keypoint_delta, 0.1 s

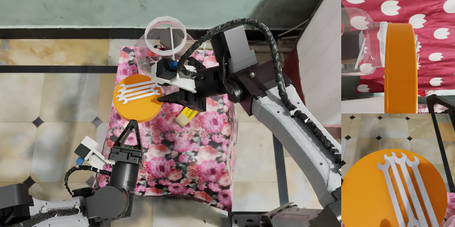R -23 614 256, -84 54 6, 3 -6 100, 34. L -91 662 191, 14 -2 99, 1 -100 -2, 19. Camera 919, -1 95 32, 100 1 0

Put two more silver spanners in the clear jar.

R511505536517495440488501447 L500500500500519500500481500
